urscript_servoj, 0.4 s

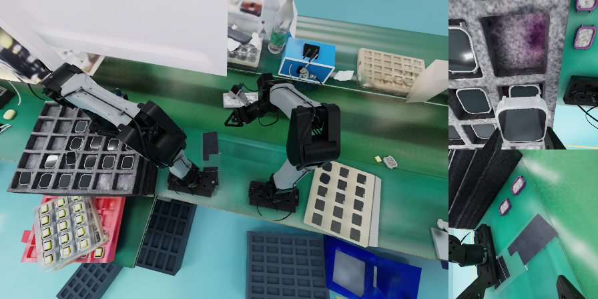R joints 18 97 63 -55 -53 -32, 236 50 129, -24 76 -60, 67 -32 -67, 68. L joints 69 86 84 -90 -5 64, 74 400 205, -9 0 -100, 8 -100 -1, 41. Camera -120 14 765, 34 6 -94, 17 -98 0
servoj([0.3161, 1.6959, 1.1033, -0.9663, -0.9223, -0.5626]) # right
rq_move(71) # right
servoj([1.2027, 1.5073, 1.4684, -1.5675, -0.0817, 1.1146]) # left
rq_move(145) # left

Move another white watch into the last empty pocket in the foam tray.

rq_move(72) # right
servoj([1.0427, 1.6206, 1.5528, -1.5751, -0.1506, 0.9059]) # left
rq_move(158) # left
